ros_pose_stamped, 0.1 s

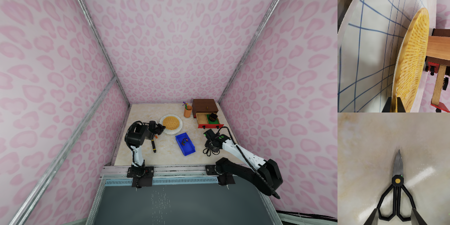R 161 -267 64, 21 -14 -97, -59 -80 -1, 36. L 386 121 33, 57 -66 -49, 31 -37 87, 6. Camera -134 87 887, 64 -1 -77, -2 -100 -1
right_pose: {position: {x: 0.1609, y: -0.2673, z: 0.0642}, orientation: {x: 0.942, y: -0.311, z: 0.122, w: 0.036}}
right_gripper: {position: 0.0360}
left_pose: {position: {x: 0.3856, y: 0.1210, z: 0.0332}, orientation: {x: 0.809, y: 0.296, z: 0.179, w: 0.474}}
left_gripper: {position: 0.0057}

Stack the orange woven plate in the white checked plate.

right_pose: {position: {x: 0.1650, y: -0.2759, z: 0.0637}, orientation: {x: 0.934, y: -0.321, z: 0.148, w: 0.051}}
right_gripper: {position: 0.0363}
left_gripper: {position: 0.0000}
